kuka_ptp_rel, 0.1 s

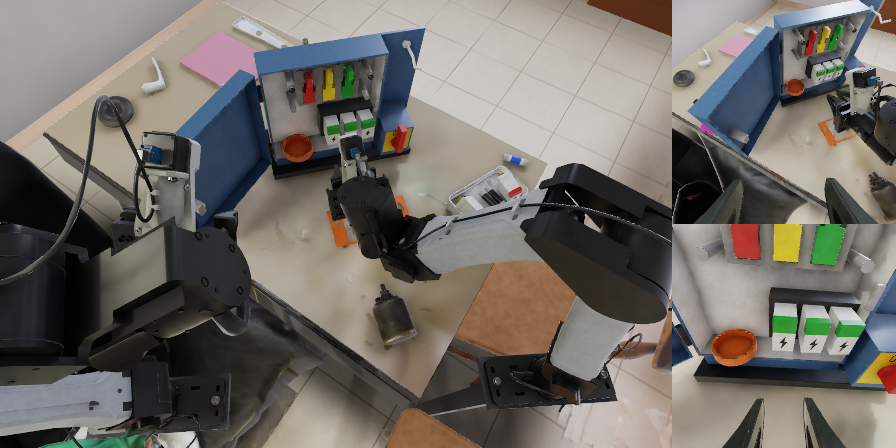R joints 54 109 48 38 41 11, 361 -4 103, 94 17 -29, 20 -98 7, 30. L joints -78 54 73 -80 -49 -54, 161 175 302, 81 -15 -57, -17 -98 1, 60. Camera -60 53 693, 46 -5 -88, -6 -100 2

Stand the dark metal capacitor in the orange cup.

R: PTP_REL {A1 0.66, A2 -2.99, A3 1.26, A4 -9.44, A5 -0.81, A6 3.48}
R: GRIP(69.1)
L: GRIP(59.7)
